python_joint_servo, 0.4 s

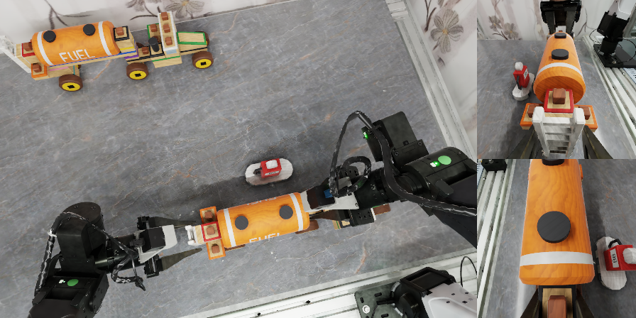R joints 10 76 48 -52 -44 -75, 210 -149 128, -1 70 -71, 100 -1 -3, 31. L joints -17 79 25 10 67 41, 207 85 125, 1 -96 -28, -100 -2 1, 46. Camera 162 7 759, 26 -6 -96, -22 -98 0
right.servo_j([0.170, 1.334, 0.838, -0.913, -0.772, -1.309])
right.gripper.move(0.031)
left.servo_j([-0.292, 1.375, 0.428, 0.169, 1.175, 0.723])
left.gripper.move(0.046)

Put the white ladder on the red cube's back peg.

right.gripper.move(0.000)
left.servo_j([-0.214, 1.306, 0.525, -0.154, 1.238, 0.903])
left.gripper.move(0.047)
